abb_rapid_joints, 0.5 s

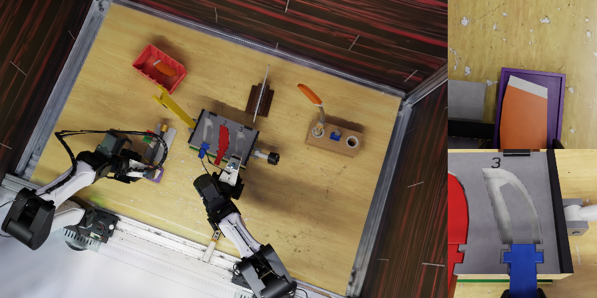R joints 52 91 40 -2 41 41, 299 -95 80, 80 -3 -61, -5 -100 -1, 18. L joints -12 73 26 -24 27 72, 209 186 35, 20 -50 -85, -98 -8 -18, 43. Camera 69 -144 1469, 20 7 -98, 33 -94 0
T_ROB_R: MoveAbsJ [51.8,91.4,40.4,-1.9,40.6,41.1], vmax, fine, tool0;
T_ROB_R: g_MoveTo 18.0;
T_ROB_L: MoveAbsJ [-11.7,72.8,26.3,-24.1,26.6,72.0], vmax, fine, tool0;
T_ROB_L: g_MoveTo 42.7;

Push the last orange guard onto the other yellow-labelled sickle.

T_ROB_R: MoveAbsJ [51.5,91.8,41.5,-4.0,40.5,41.5], vmax, fine, tool0;
T_ROB_R: g_MoveTo 0.0;
T_ROB_L: MoveAbsJ [-12.0,73.1,25.8,-23.1,26.4,71.9], vmax, fine, tool0;
T_ROB_L: g_MoveTo 39.3;
